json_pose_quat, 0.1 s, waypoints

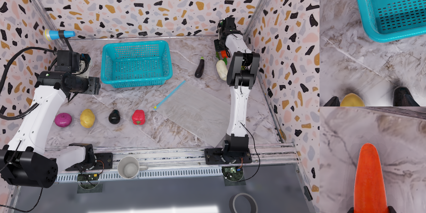R 627 -400 36, 54 -23 -81, 1 -96 29, 28. L 271 272 191, 52 -8 -85, -15 -99 0, 65. Camera -187 8 842, 47 -2 -88, -4 -100 0
{"right": {"position": [0.627, -0.400, 0.036], "rotation": [0.138, 0.949, 0.047, 0.280], "gripper": 0.028}, "left": {"position": [0.271, 0.272, 0.191], "rotation": [0.023, 0.960, -0.074, 0.270], "gripper": 0.065}}

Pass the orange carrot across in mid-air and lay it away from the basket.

{"right": {"position": [0.621, -0.404, 0.030], "rotation": [0.137, 0.954, 0.047, 0.263], "gripper": 0.017}, "left": {"position": [0.270, 0.273, 0.190], "rotation": [0.023, 0.960, -0.069, 0.270], "gripper": 0.066}}
